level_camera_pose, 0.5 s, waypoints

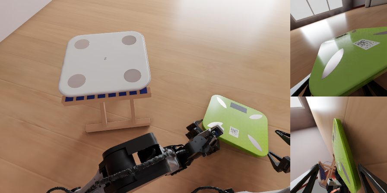R 472 609 185, -27 47 84, -6 87 -50, 93. L 260 656 253, 69 29 66, 62 23 -75, 93. Camera 707, -1 84 54, 100 1 0
R618652296473547584494587450093 L565664313569529566562523425093

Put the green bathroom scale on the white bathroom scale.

R622654293485542589493590457093 L566653315575517564561521423093
